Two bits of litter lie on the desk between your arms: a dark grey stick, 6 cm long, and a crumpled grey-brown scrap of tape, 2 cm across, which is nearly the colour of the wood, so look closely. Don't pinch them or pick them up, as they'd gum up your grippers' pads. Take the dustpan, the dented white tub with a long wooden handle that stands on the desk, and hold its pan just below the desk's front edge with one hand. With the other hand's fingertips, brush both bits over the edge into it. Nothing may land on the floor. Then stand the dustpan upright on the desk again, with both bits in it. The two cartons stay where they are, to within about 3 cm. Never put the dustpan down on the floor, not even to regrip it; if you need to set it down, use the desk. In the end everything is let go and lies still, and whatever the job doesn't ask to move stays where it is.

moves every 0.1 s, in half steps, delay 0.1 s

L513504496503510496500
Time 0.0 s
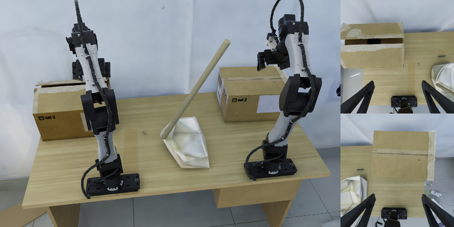C540 R598666519494589545599501513093 L426664497495587548599500511093

L525508492504520496500
L550512484509538491500
L570510479514554488500
L582508477520564486500
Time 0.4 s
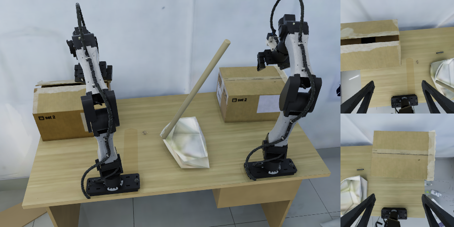C540 R598666519494589545599501513093 L430668494504587549600496498093

L589508478521570483500
L590510480522574482500
L592510479522574482500
L594508478523576479500
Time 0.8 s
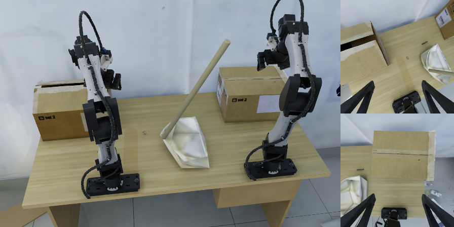C540 R598666519494589545599501513093 L442672490527583549594490466093

L597506474525576479500
L598506473525576479500
L601506470525578479500
L600504468524576477500
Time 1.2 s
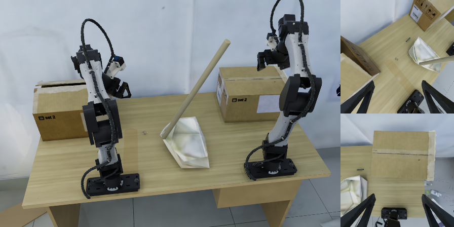C540 R598666519494589545599501513093 L454676487550576542575486436093

L598504464524576477500
L596506464522574476500
L596506464519574475500
L591508464518572473500
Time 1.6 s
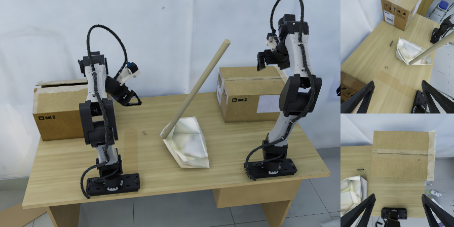C540 R598666519494589545599501513093 L467679482568568526546489412093

L590508462516572474500
L588508461518570473500
L589506463518570473500
L582506463515566472500
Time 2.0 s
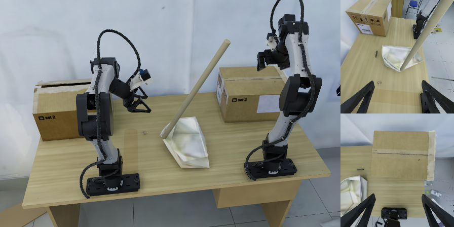C540 R598666519494589545599501513093 L480683478579561503509493401093

L579504465515564472500
L563500469512552474500
L551496472509540478500
L530488480505524482500
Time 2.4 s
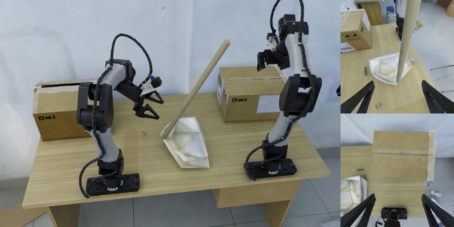C540 R598666519494589545599501513093 L490687474581556482479500402093

L518484487502512486500
L511482490498506487500
L509482491496502488500
L508482489495502489500
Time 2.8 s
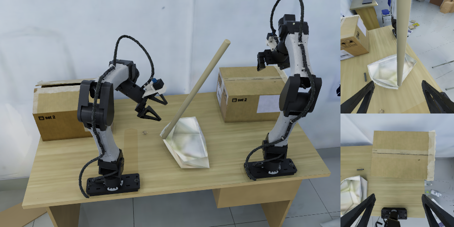C540 R598666519494589545599501513093 L491687474581555481475504403093

L508482489493502490500
L506486490494502492500
L504488491493500495500
L504492494
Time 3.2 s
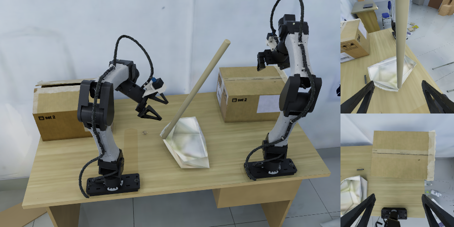C540 R598666519494589545599501513093 L492685473583551480474503403093

L501496497
hold
hold
hold
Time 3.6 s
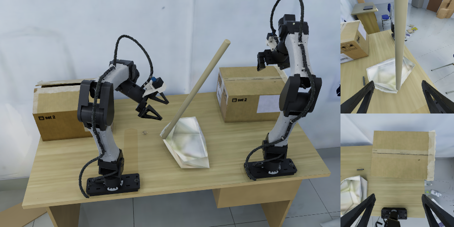C540 R598666519494589545599501513093 L492685472584550479474502403093

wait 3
L506506499498506501500
L513510496496510502500
L521514494495516503490
L524516490495520503490
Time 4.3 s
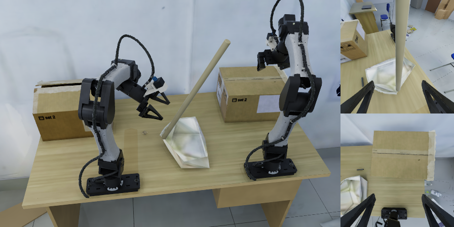C540 R598666519494589545599501513093 L494686472583550474471499404090

L526518489496520502487
L526520489497522504492
L528522484496522504486
L530522485496522504490
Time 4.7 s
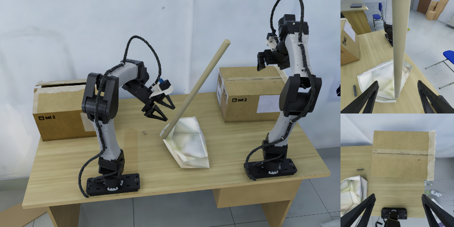C540 R598666519494589545599501513093 L499688471579550463460495408073

L529526481496520504483
L528526479496520504488
L522522482497516504488
L519518488501514502494
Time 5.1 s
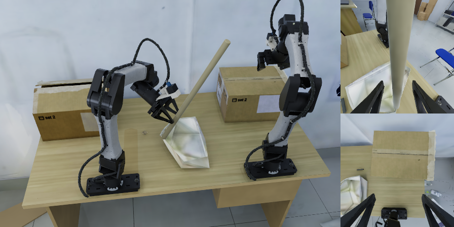C540 R598666519494589545599501513093 L504692468573549452451489413054

L509512496503508501478
L504508500504506500481
L501506502504504500460
L501506502504502500467
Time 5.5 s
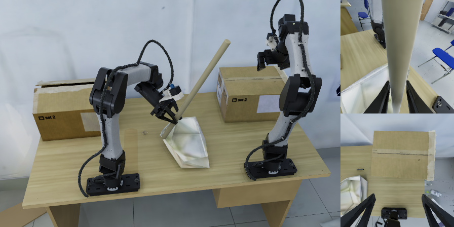C540 R598666519494589545599501513093 L506693467572549450448490415021

L499508498503502501480
L499508498501502502480
L499508498501500502480
L499506498
L499506498
L501484493
L503462487501496502490
L506448481501488502490
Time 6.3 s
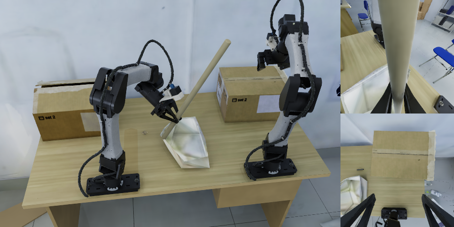C540 R598666519494589545599501513093 L506693467572549450448490415021

L510434475501480502490
L509438482501482497490
L507452492501488493490
L507470501500492491490
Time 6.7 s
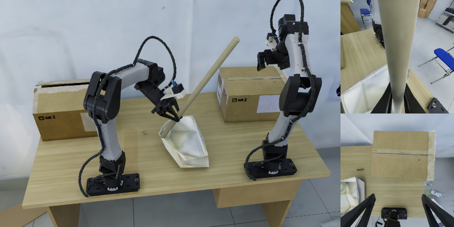C540 R598666519494589545599501513093 L507687463572553455454488412021

L506476504502496490490
L506476504503498487490
L505476502504500487490
L506476499504500487490
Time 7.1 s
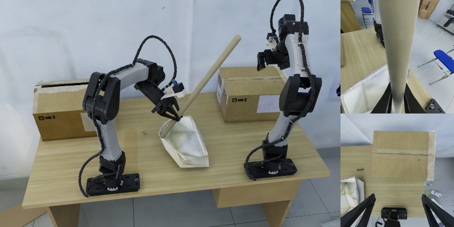C540 R598666519494589545599501513093 L507687464572553456456486411021

L506476499503500487490
L506478499504500489490
L506482499502500490490
L504488500501500493490
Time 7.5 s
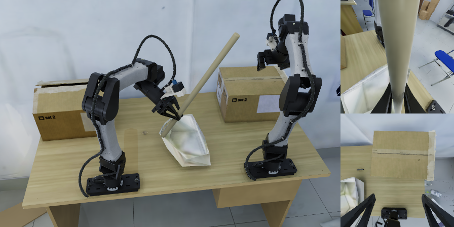C540 R598666519494589545599501513093 L507685463574551456455489411021

L503492501
L501496502
hold
hold
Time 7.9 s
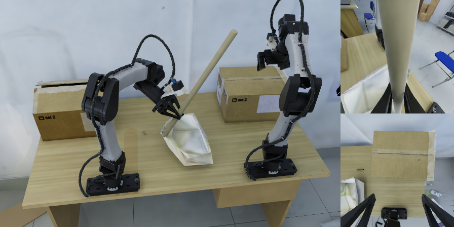C540 R598666519494589545599501513093 L508684463575549456455489411021

hold
L506500486503492501490
L514500471503484501490
L520504454501478502490
L525508452497472504490
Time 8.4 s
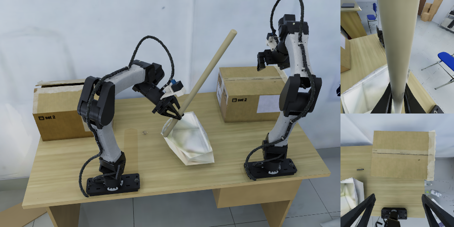C540 R598666519494589545599501513093 L509683458578549461458493409021

L530516462496466504490
L535520476498460505490
L541518480501454506490
L547514481504448504490
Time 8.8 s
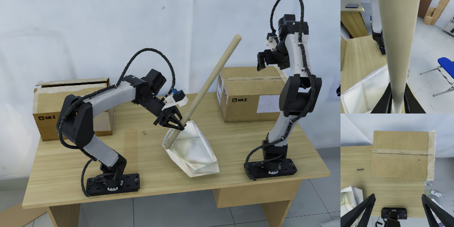C540 R598666519494589545599501513093 L511684444581548466466489406021

L551508486505442502490
L555502493508436498490
L556498505509432496490
L560492513510428493490
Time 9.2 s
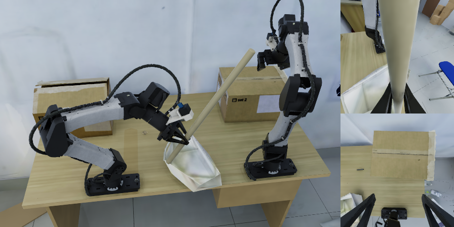C540 R598666519494589545599501513093 L514687430581553474477488404021

L560486517512424488490
L562480516513420485490
L562474516513418480490
L563470515511416477490
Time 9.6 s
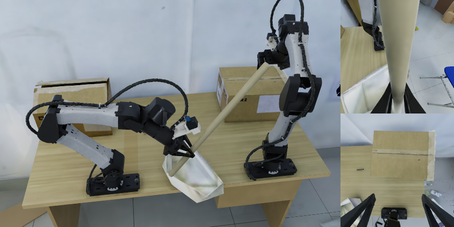C540 R598666519494589545599501513093 L519690419581557488491492401021

L564470508511412477490
L564468497511406477490
L563468487510404475490
L558466482509402473490
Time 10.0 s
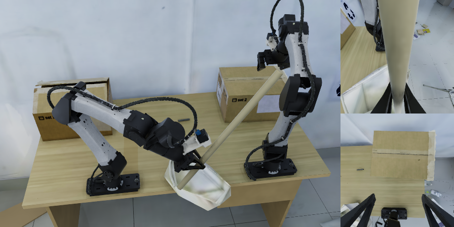C540 R598666519494589545599501513093 L528691407581558509513497401021

R478508500 L549466487510404471490
R455516500497498499500 L543464488512408470490
R417530499495498498495 L534462492515414468490
R392534498494500496495 L529462495522420469490
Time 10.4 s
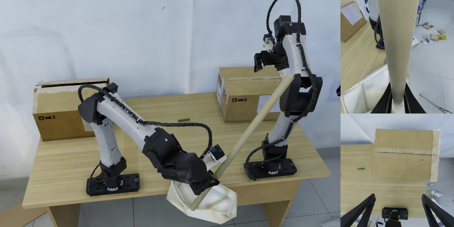C540 R591669519492590542599501517091 L537692393573560532543495410021

R377540501494506496493 L521468498527428469490
R375542504494512496495 L517474503532434471490
R376550510491516496493 L512484505536442473490
R375554513491516496495 L512488505541450475490
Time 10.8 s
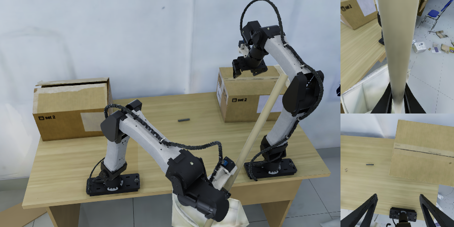C540 R567676518491593536597500524082 L542694383562561549567492426021

R377556514493516495493 L506518513544462476490
R377550519496514497495 L506544517547472479490
R379556527496514497493 L504562530550484480490
R383564534496512500495 L508568530547494479490
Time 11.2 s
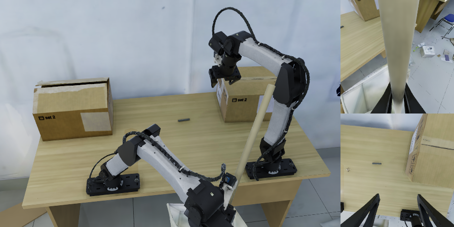C540 R545687518495596529597498524073 L542706380551560562579496439021

R397584540492510497494 L510566529547502477490
R406598545490508498500 L515570526544506476490
R415608549488506499494 L519572529544508476490
R418612550487504500500 L518572536547510477490
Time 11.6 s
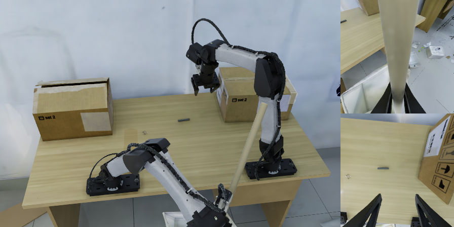C540 R530705524499598521598496522066 L541722382548558566581498442021

R417614548487502500494 L513542558549510478490
R416616546485500501500 L509514581554512478490
R432612534487500502500 L507488595556512479490
R448606521489500501500 L510470605557514480490
